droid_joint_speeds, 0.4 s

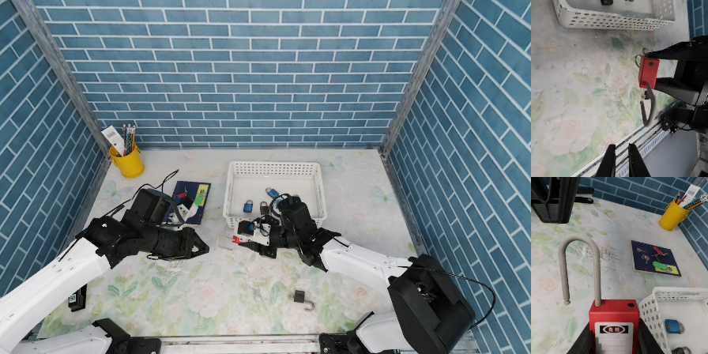R joints 36 79 40 6 -32 -39, 254 -7 157, 26 84 -47, 95 -12 30, 38. L joints -32 64 55 -47 26 -33, 198 94 197, 20 -63 -75, -20 -78 60, 13. Camera -130 -51 868, 64 -2 -77, -1 -100 1

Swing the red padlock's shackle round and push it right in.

[0.00, 0.00, 0.00, 0.01, 0.00, 0.01, 1.00, 0.00, 0.00, 0.00, 0.00, 0.00, 0.00, 0.86]
